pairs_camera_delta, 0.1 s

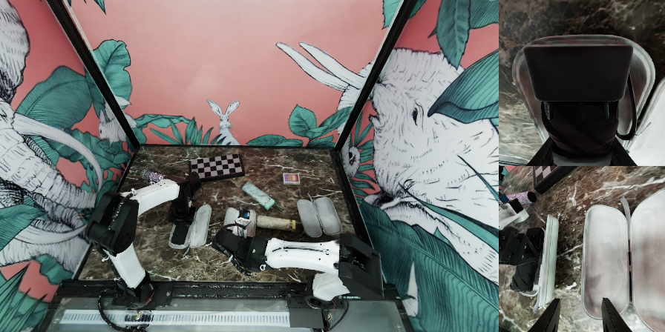R -76 256 785, -36 -3 93, 87 35 35, 39. L -280 244 896, -16 72 67, 99 14 7, 45. Camera 889, 1 -63 -77

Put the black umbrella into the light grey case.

R: position x=-2 y=-1 z=-2 rotation rx=+0.1 ry=-0.4 rz=+0.3 grip=-1 | L: position x=+2 y=-5 z=+6 rotation rx=+3.9 ry=+4.6 rz=-2.4 grip=-15
